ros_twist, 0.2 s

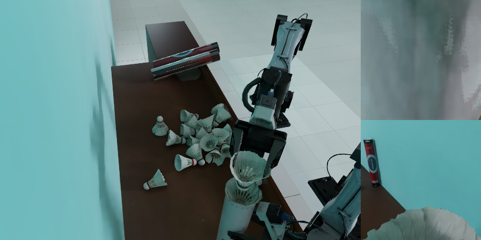R 358 250 467, 60 80 -3, 80 -60 0, 55. L 347 248 250, 75 -66 -7, -66 -75 2, 66. Camera 552 524 875, -17 -72 -68, -97 23 0

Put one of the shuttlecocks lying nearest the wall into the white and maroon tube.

right_twist: {linear: {x: -0.002, y: -0.004, z: -0.122}, angular: {x: 0.03, y: -0.02, z: 0.00}}
right_gripper: {position: 0.050}
left_twist: {linear: {x: 0.000, y: 0.000, z: 0.000}, angular: {x: 0.00, y: 0.00, z: 0.00}}
left_gripper: {position: 0.059}
